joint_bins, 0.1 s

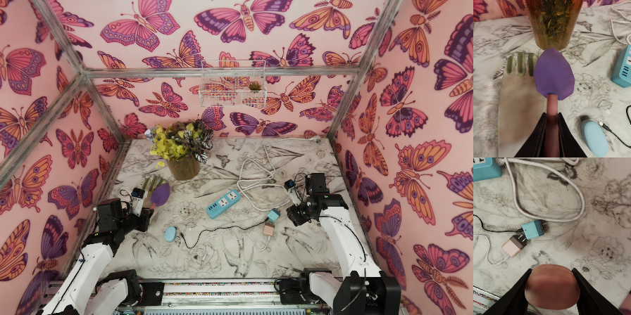R joints 0 65 48 -54 -7 -27, 240 -281 114, 33 14 -93, 47 -88 3, 57. L joints 8 50 23 -19 19 17, 264 285 96, 71 -25 -67, -29 -95 4, 18. Camera -120 -58 888, 63 0 -77, -1 -100 -1

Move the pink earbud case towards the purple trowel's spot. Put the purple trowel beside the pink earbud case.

119 129 127 127 125 116 101 122 128 128 129 126 127 0
